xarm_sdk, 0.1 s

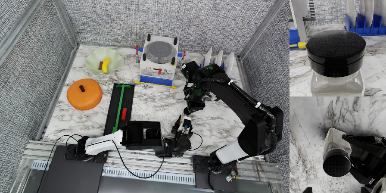R 233 -169 160, 0 1 -100, -99 -17 0, 52. L 220 -166 43, 97 -22 -4, -22 -97 -1, 42. Camera -161 22 871, 51 3 -86, 9 -100 1
right.set_servo_cartesian([232.6, -168.9, 159.8, -179.7, 0.3, -80.1])
right.set_gripper_position(469)
left.set_servo_cartesian([219.7, -166.2, 43.0, -160.0, -87.7, -32.9])
left.set_gripper_position(374)

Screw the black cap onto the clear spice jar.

right.set_servo_cartesian([251.0, -180.5, 164.5, -176.0, -3.1, -74.3])
right.set_gripper_position(288)
left.set_servo_cartesian([220.1, -167.3, 42.9, -172.0, -87.9, -21.0])
left.set_gripper_position(629)
